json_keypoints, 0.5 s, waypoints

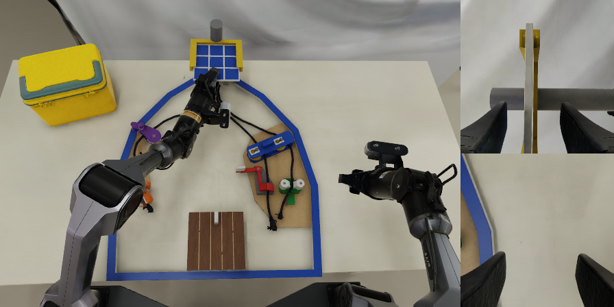R 262 -351 146, 35 -6 -94, -20 -98 -1, 54. L 553 15 171, 92 -39 0, 1 1 -100, 41. Camera 9 14 857, 42 -5 -90, -2 -100 5
{"right": {"points": [220.3, -343.2, 258.0, 269.3, -314.4, 146.0, 254.6, -387.0, 145.4]}, "left": {"points": [442.7, 61.9, 170.0, 553.3, 14.8, 140.2, 552.8, 14.3, 200.8]}}

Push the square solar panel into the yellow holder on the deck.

{"right": {"points": [220.2, -342.5, 258.7, 269.2, -313.3, 146.7, 254.1, -386.6, 146.0]}, "left": {"points": [385.5, 101.5, 170.9, 495.8, 53.5, 141.3, 495.1, 53.3, 202.9]}}
